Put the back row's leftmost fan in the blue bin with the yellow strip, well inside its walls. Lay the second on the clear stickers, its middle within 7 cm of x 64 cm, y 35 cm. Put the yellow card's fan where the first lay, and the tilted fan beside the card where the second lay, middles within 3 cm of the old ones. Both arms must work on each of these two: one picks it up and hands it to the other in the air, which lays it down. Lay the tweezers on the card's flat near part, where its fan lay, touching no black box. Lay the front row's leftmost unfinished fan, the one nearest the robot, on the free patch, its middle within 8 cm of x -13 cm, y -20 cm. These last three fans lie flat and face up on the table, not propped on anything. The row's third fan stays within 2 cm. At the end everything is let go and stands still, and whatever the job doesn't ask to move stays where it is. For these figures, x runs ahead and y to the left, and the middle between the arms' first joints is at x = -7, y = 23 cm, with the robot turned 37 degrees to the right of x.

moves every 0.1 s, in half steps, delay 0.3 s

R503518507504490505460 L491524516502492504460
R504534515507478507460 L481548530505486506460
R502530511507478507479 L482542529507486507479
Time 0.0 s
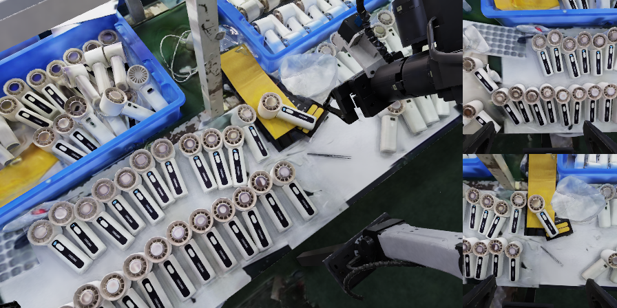C569 R550617325473589537582502557093 L412617231475589539582498557093

R495522514513470512500 L474532536512482514500
R488518516518464516500 L466526544516478519500
R492522514516464516500 L468532544516478519500
R490526517517462517500 L463538548517476517500
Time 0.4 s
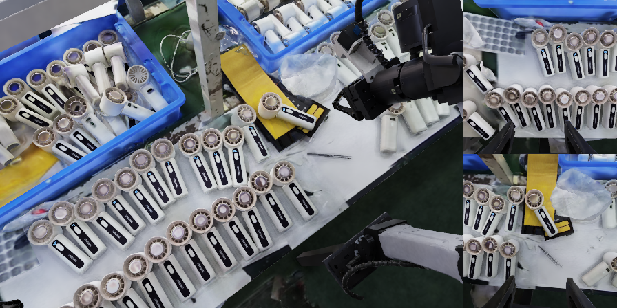C569 R551624327469589535579503562053 L410627234473589537579499561054

R488530521519458518500 L459540550518474520500
R488528516517460517500 L462532546517474517500
R487532518520458517500 L461536548517476517500
R486538522519456518500 L457540550517476517500
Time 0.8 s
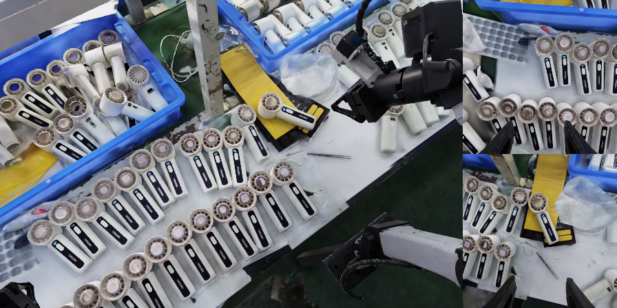C569 R553631330459585533569505572053 L407637240466587536574501568054

R488542521516460516500 L462546546514480515500
R488552523516460516500 L465552546511482513500
R488560523517460517500 L463552548512484514500
R490558520514462518500 L467548543511486513500
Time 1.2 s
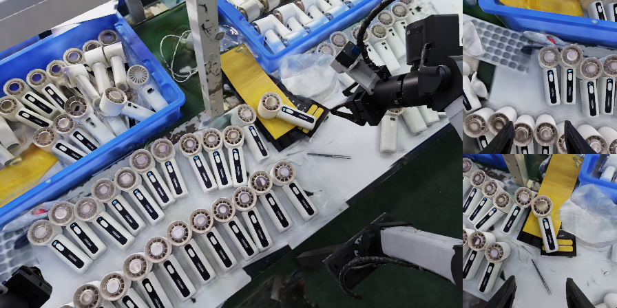C569 R554639333449581530557505582053 L404647245458583536567502574054

R492562521514470515500 L469552539510488510500
R490556517513476512500 L470546538510490510500
R491552513512482511500 L474542536509492509500
R492538511507486510500 L481534530507494507500
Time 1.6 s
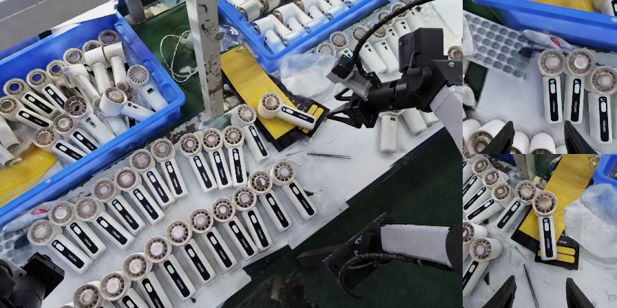C569 R554650337441577525544504590053 L400658250454581535563502578054

R493530513506492509500 L483524527507496507500
R493526507504494508500 L486520522507496507500
R493526503501494508500 L489518519506498505500
R493524500501496508500 L491518516
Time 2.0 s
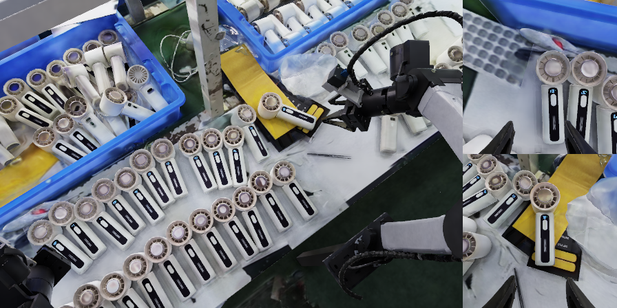C569 R554659339439575525539501592053 L398666254452580536561502579054

R493520500500496507500 L492516514
R492516497500496507500 L493516513
R494516498499496509500 L495518511
R494518495497496508500 L495518511
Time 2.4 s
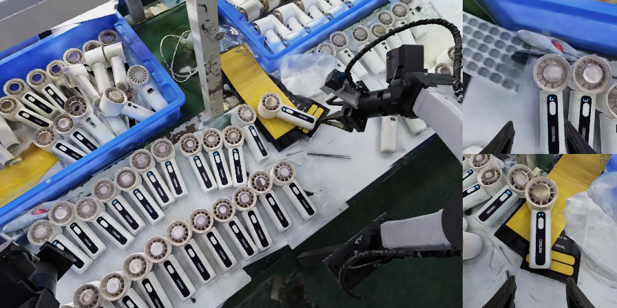C569 R555663340438574526538500593053 L396669256450579537561501579054

R495516494497496508500 L496514509
R493508493497496508500 L498508506
R491504491497498508500 L499504504
R493502490495498506500 L500504503
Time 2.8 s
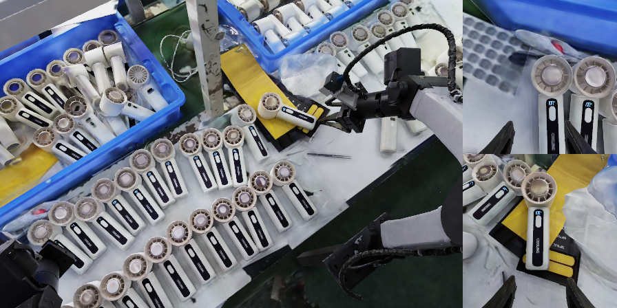C569 R555665341438574526538499593053 L396671257450578537561501579054

R491502489494498508500 L500504503
R492502487494498508500 L500504503
R492502487495498506500 L500504503
R495504489495498504500
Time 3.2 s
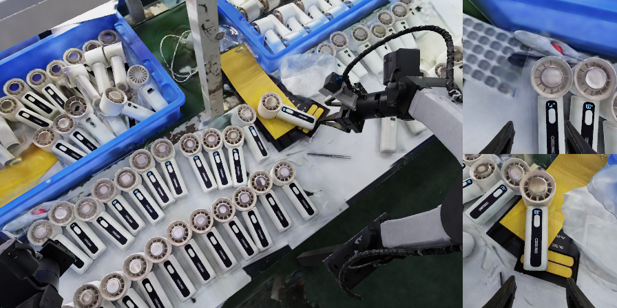C569 R555665342438574526537498593053 L395671257450578538561501579054

R497502493
hold
hold
hold
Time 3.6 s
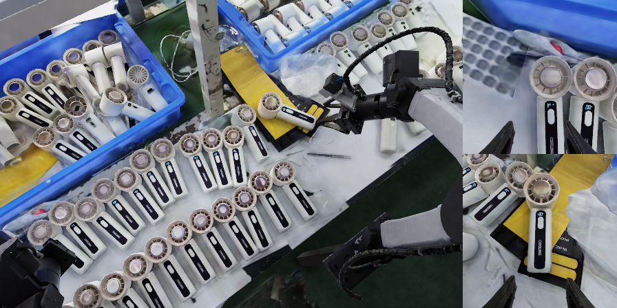C569 R554666341436572525537501593053 L395672258450578538561501579054

hold
hold
hold
R493520507 L500522510
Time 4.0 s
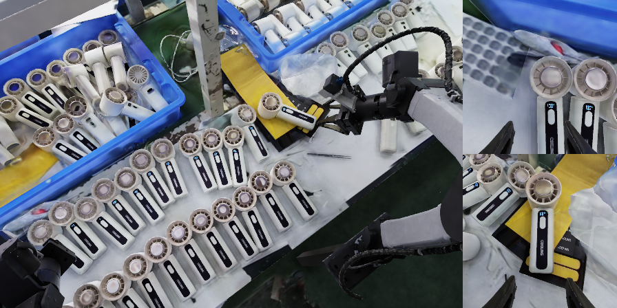C569 R554666340435573524536501593053 L395672258450578537560501580054

R484538508501502496500 L500540520497498500500
R484542508 L500540520
R483544507 L496536516
R485538514502502494500 L486522512
R487538515502504494500 L483522513
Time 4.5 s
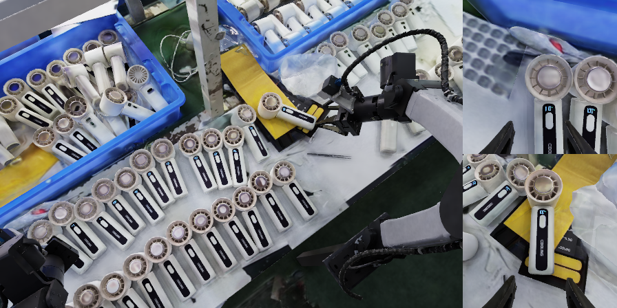C569 R552670340435573523536503593053 L396678260451579535561502579054

R489532512502504494500 L486520509
R491528509501504496500 L487516508
R493524510 L488512506
R491526509 L488512503
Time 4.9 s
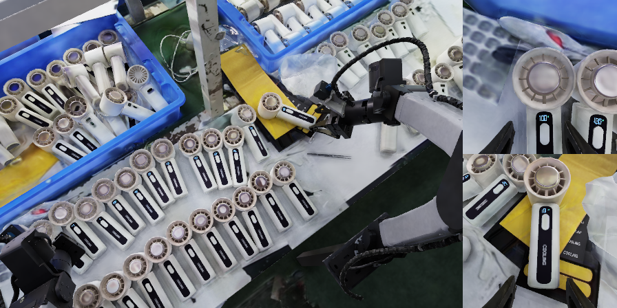C569 R550675341436573522536503593053 L395682261450579535560503580054

R491526506 L489514502
R491526506 L489516502
R494522505 L492516501
R496516505 L496514499
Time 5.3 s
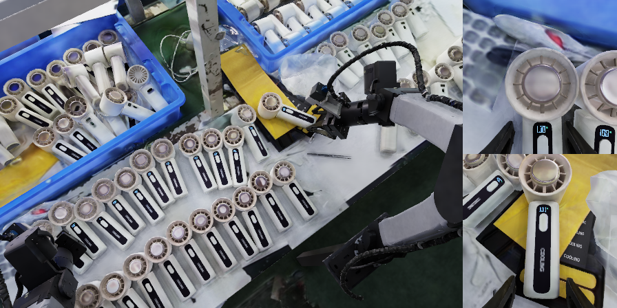C569 R549677342436573523536503593053 L394684263449578536560502580054

R498512503 L498510499
R496510502 L501508498
R497510500 L501508498
R497510500 L501508498
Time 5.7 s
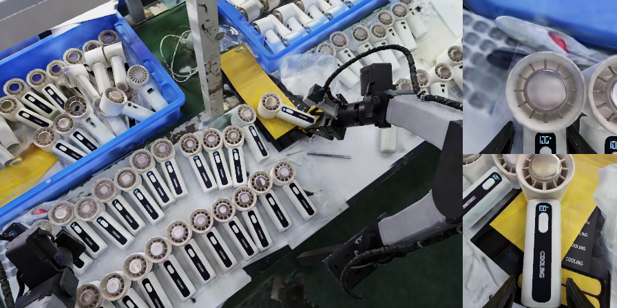C569 R549679342436573523536502593053 L393685263448577536559503581054

R500508500 L501506498
R502506501 L503506500
L503504500
L503504500
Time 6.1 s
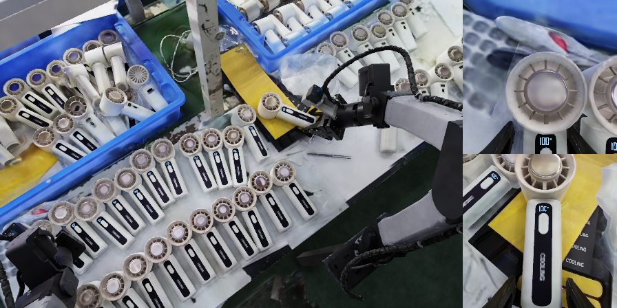C569 R548679342437574523536502593053 L392685263448577536559503581054

L503502500
L503502500
hold
hold
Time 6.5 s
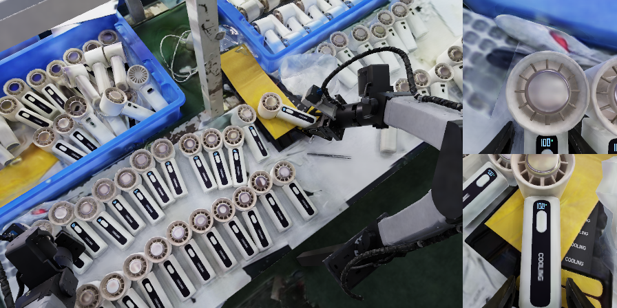C569 R548680343438574524537501593053 L392686263448578536559502581054

hold
R498500499500500500471 L501502498498500499471
R498500499500500500471 L501502498498500499471
R498500499500500500485 L498500496499500502484
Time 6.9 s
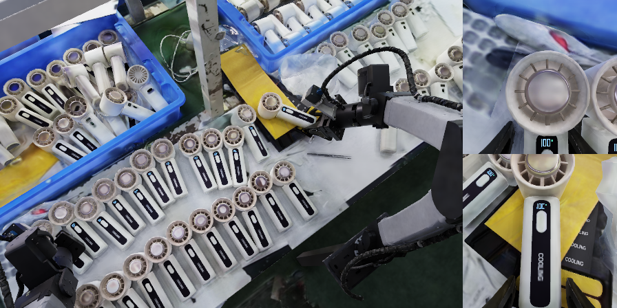C569 R548680343438574524537501593053 L392686263448578536559502581054

R498500499500500500486 L498498496499500502487
R498500499500500500486 L498500496499500502487
L500500497499500502487
hold
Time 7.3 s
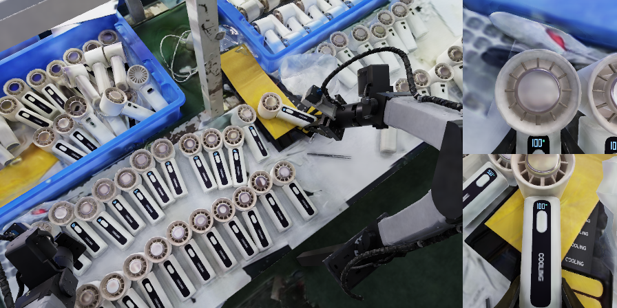C569 R548680343438574524537501593039 L393686263450578537560501580039

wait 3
R502468494 L501464491
R504434488 L503430485
R496400475 L501390488500498503490
R487370471 L492348504507498507490
R485390487509500504490 L480360520513498512490
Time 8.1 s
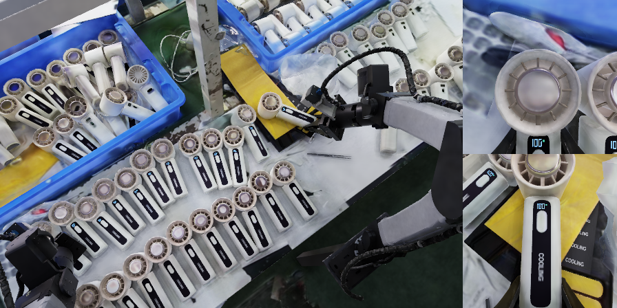C569 R548680342438575523537502593039 L394686262451579536561502579039

R469422478507502507490 L477364528517498514490
R456456466504504508490 L482380522513498512490
R442466454504504508490 L483378520512498511490
R438466453506504509490 L472364539518502516490
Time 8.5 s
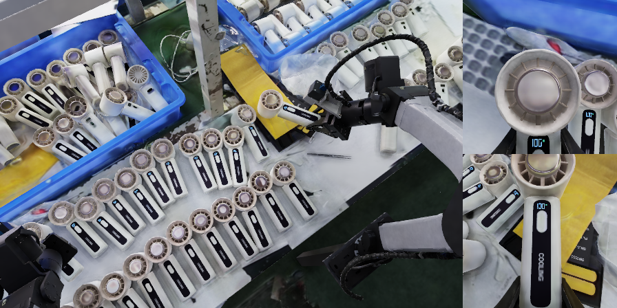C569 R547667337439576523537501593039 L395673261451580534561503579039

R438462466512508511490 L461360554522508518490
R441464475515510511490 L458368561522510518490
R439466476515512511490 L454396575520516517490
R436462479516512512490 L448430583518520513490
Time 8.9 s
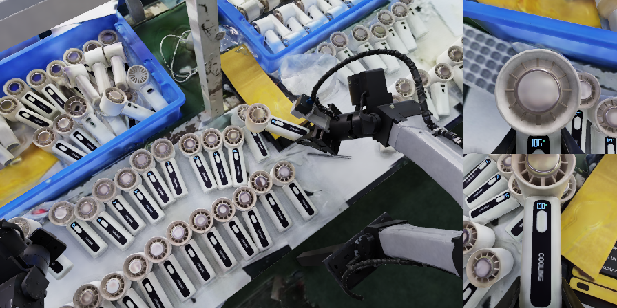C569 R536666324439577519536505593039 L393661264451580535562503579039

R436460483515512513490 L445454586516524509490
R434458485517514514490 L446458592517526510490
R432458485517516514490 L443446600522528511490
R432458485517516517490 L445438604525530513490
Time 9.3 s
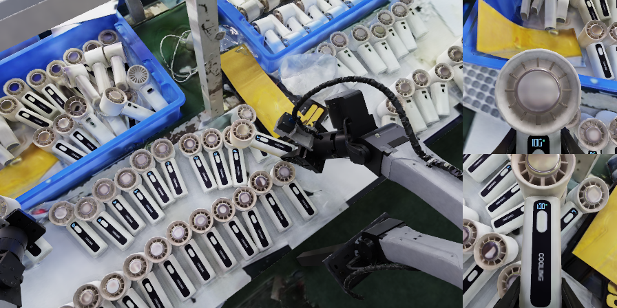C569 R527667314439577519535505593039 L386654273451577541568503574039

R429454486517516517490 L441436606527530514490
R427452489518518520490 L443438604527530514490
R424448490518516520490 L443438604527530514490
R424448490516518522490 L445438604525530513490
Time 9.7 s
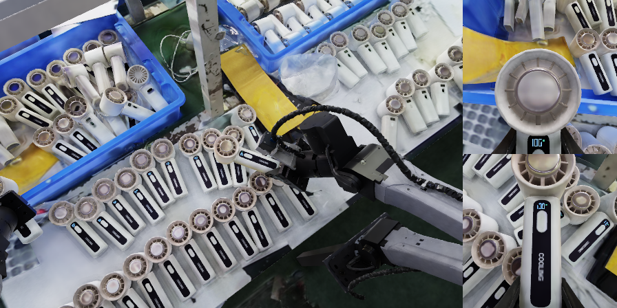C569 R519668305439577520536504593039 L380655283456576547575502566039

R421448490516518522490 L446438602525532513490
R418450490515518523490 L450440597523530512490
R414446490515518523490 L455464586519528511490
R408438488516520526490 L462486576516526509490
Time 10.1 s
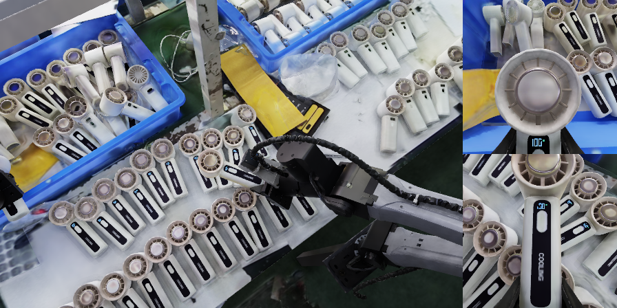C569 R510668296440577522537502593039 L371655296460573556582501557039

R404430490515520530490 L469502567513522507490
R395422489515520533490 L478514551509516504490
R392420489514520535490 L485516538509512504490
R393422487514518535490 L488510531509508504490
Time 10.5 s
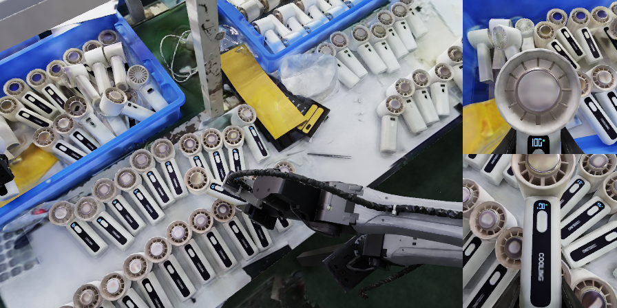C569 R501671285442578524537500593039 L363660308466570563589501546039

R394424483512518535490 L487508532511506505490
R394426480510518534490 L483510534511506505490
R395426479510518534490 L482508536513504507490
R394426476510518534490 L480500538514504508490
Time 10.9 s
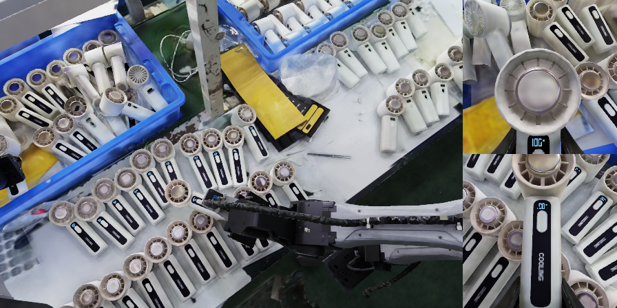C569 R490670278441576527539497592039 L363672310471575559590501543039

R399426476508518533490 L483490537514504508490
R405428481507516532490 L480476538516504509490
R418430490507516532490 L480464538517504510490
R430434499506516529490 L483462534517502510490
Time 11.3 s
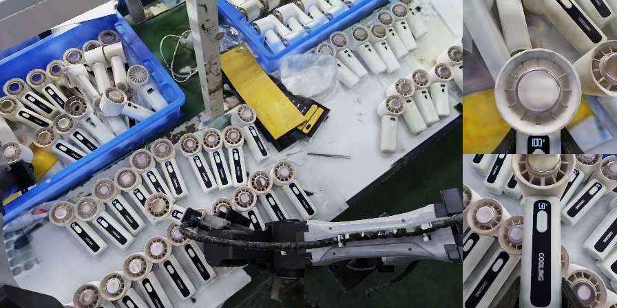C569 R481670270440574530541496591039 L363682310473578556590500543039

R436438501506514526490 L485464531516502509490
R437436502506514526490 L485466531516502509490
R442438502506512526490 L483468530514502508490
R448440504505512523490 L483472530514502508490
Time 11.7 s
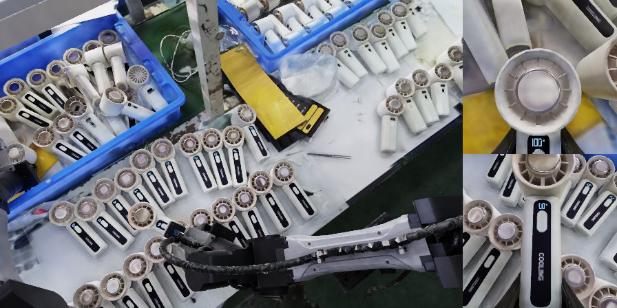C569 R473669265438572532543497590039 L362686311474579556591500542039

R451442507505512523490 L486476527513502507490
R451442507504512522490 L487478525513502507490
R452444505505510521490 L487482525511502505490
R454444506505510521490 L487484525511502505490
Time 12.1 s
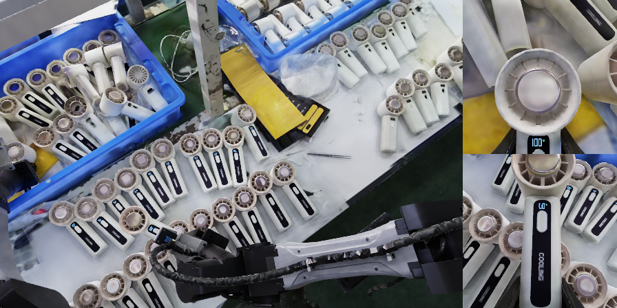C569 R470668262437571533544497590039 L362686311473578556591500542039

R460446511505510521490 L488484523511502505490
R465446514505510521490 L488482521513500507490
R467446515505510521490 L488482521511500508490
R466446517505510521490 L488484521511500508490
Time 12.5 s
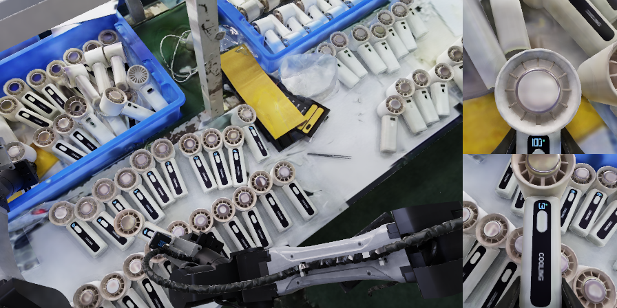C569 R467668260437570533544497590039 L362686312474578556591500542039

R467446515505508521490 L488484521513500507490
R471452513504508518490 L488484521511500505490
R479466512502506514490 L488484521510500507490
R487478508501504508490 L489486515508500506490
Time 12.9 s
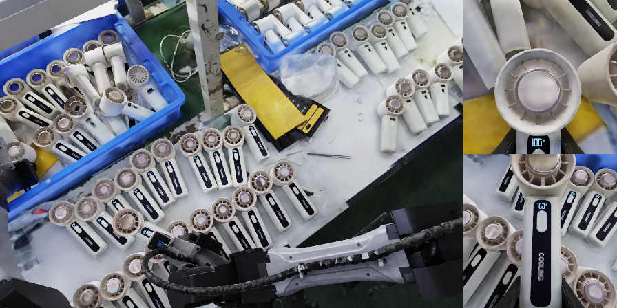C569 R466665261436568535546497589039 L362686312474578557591500542039

R494490505 L492486511506500505490
R496494502 L494488508
L498490503
L500490500
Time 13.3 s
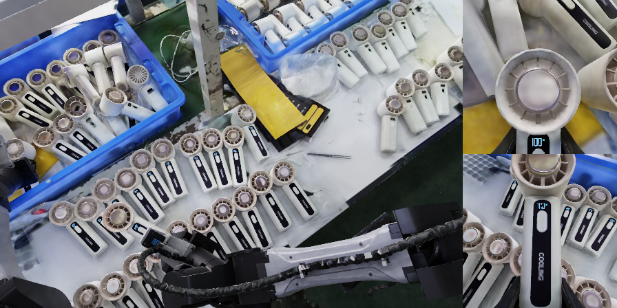C569 R463662262433564538548499588039 L361685314473576559591500541039

L501492498
L501492498
L501494498
L501494498
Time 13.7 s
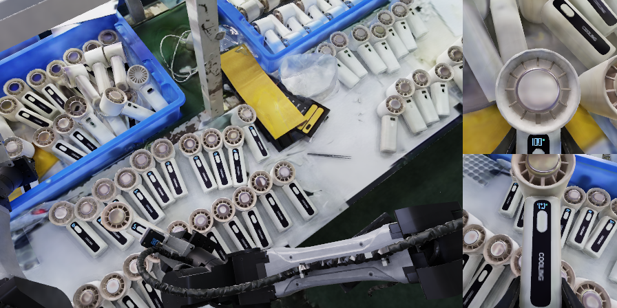C569 R463661262433564538548499588039 L360685315472575561591501541039

L502496497
L502498497
L502498497
L502498497
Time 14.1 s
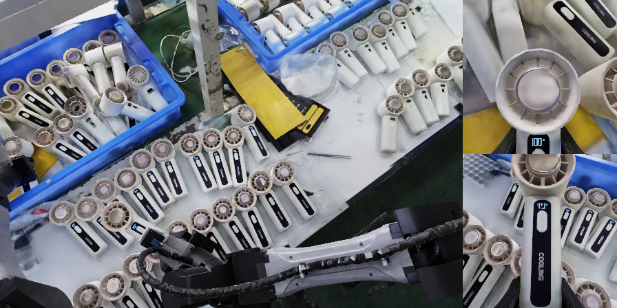C569 R463661262433564538548499588039 L360684315472574561591501541039

L502498497
hold
L501498498498500499516
L501498498500500500516
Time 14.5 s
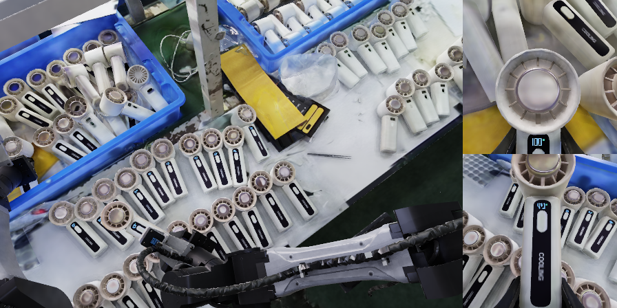C569 R463661262433564538548499587039 L360684315472575561591501541039

L501498498500500500512
L504510495
L504510495
L504506495
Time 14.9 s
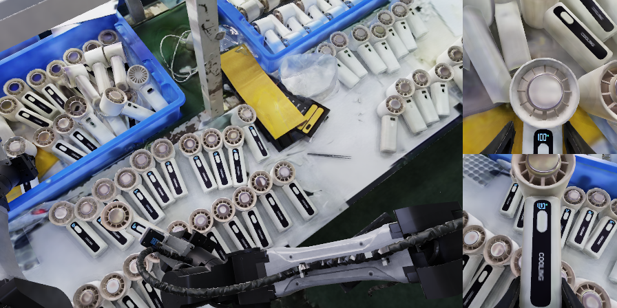C569 R463661262433564538548499588039 L360683315471574561591501541053

hold
L500496500
L501466496
L504440488
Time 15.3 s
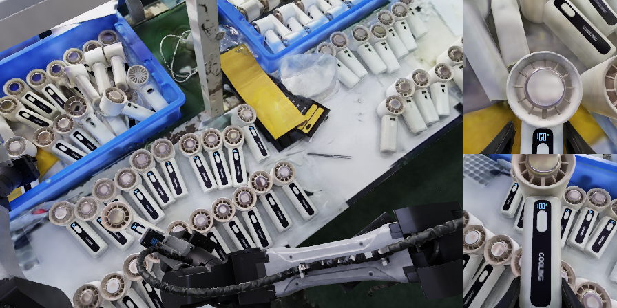C569 R463661262433564538548499588039 L360685314472575560591501541053

L508414481
L512396479
L519386474
L525388466
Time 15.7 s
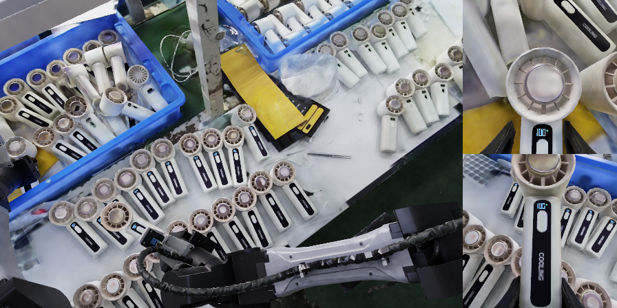C569 R463661262433564538548499588039 L361682313472575560591501541053

L537396452
L545404441498500496500
L556434432496500495500
L560458430495500496500
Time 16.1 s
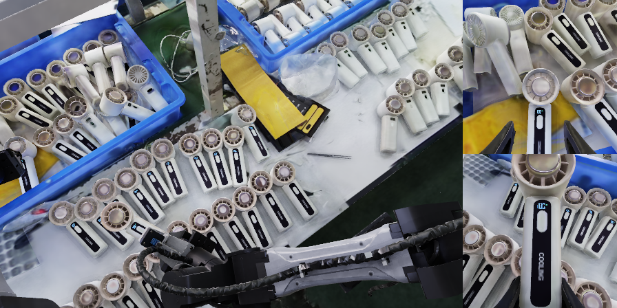C569 R463661262433564538548499588039 L363662311470573562591502541053

L554476442
L550486447498500499500
L550490447498500499500
L551490450
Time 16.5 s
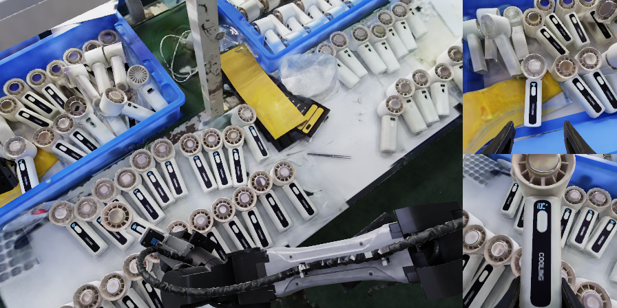C569 R463661262433564538548499588039 L373654298473576559591501541053

L553486450499500502500
L557484452499500502500
L557488455
L558498453498496499500
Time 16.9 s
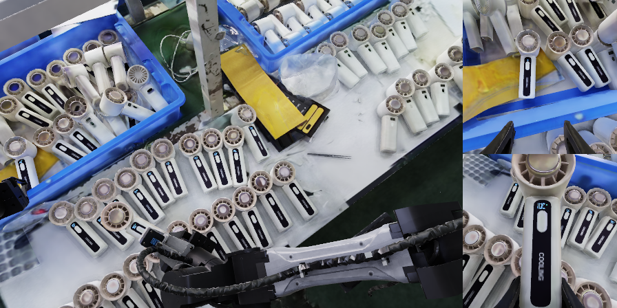C569 R463661262433564538548499588039 L380654289474578557591500542053

L558508450497490498500
L554514452495488496500
L551526453494482495500
L548534453492476494500
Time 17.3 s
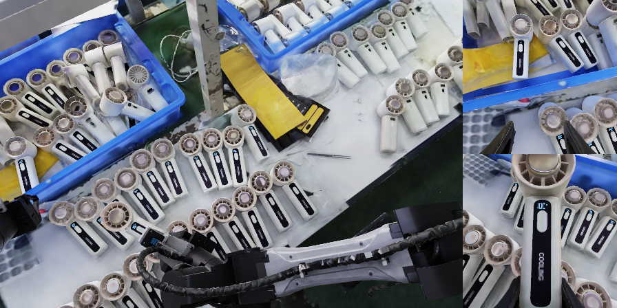C569 R463661262433564538548499588039 L390653280474579556591501542053

L545538454490474493500
L544544455490470493500
L538542458490470493500
L534542460492470494500
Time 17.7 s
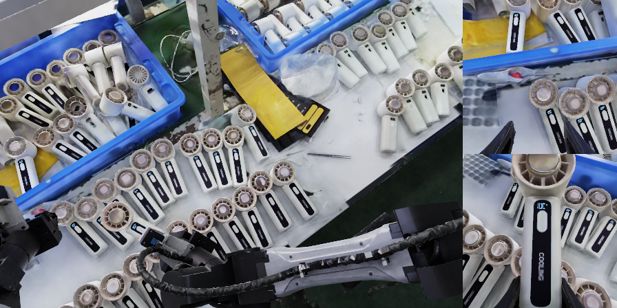C569 R463661262433564538548499588039 L401659271472583549587501549053

L524532470494474495500
L519526474495476496500
L515520479497480498500
L514518481497482498500
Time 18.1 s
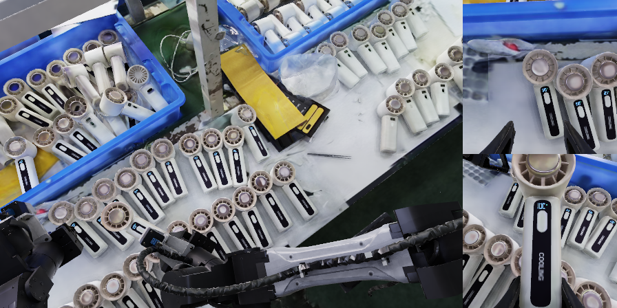C569 R463661262433564538548499588039 L407666264469586541581501559053

L513516482497484498500
L511514485497486498500
L512514487494488498500
L512514487494490498500
